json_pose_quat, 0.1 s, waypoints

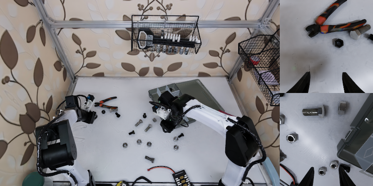R 284 -66 94, 5 13 -99, 73 -68 -5, 41. L 384 361 55, 52 -19 -84, -35 -94 0, 54. Camera -121 64 881, 63 2 -78, 1 -100 -1
{"right": {"position": [0.284, -0.066, 0.094], "rotation": [0.051, -0.916, -0.396, -0.050], "gripper": 0.041}, "left": {"position": [0.384, 0.361, 0.055], "rotation": [0.050, 0.943, -0.169, 0.282], "gripper": 0.054}}

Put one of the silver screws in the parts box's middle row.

{"right": {"position": [0.257, -0.050, 0.102], "rotation": [0.045, -0.902, -0.423, -0.075]}, "left": {"position": [0.384, 0.362, 0.055], "rotation": [0.053, 0.943, -0.168, 0.283]}}
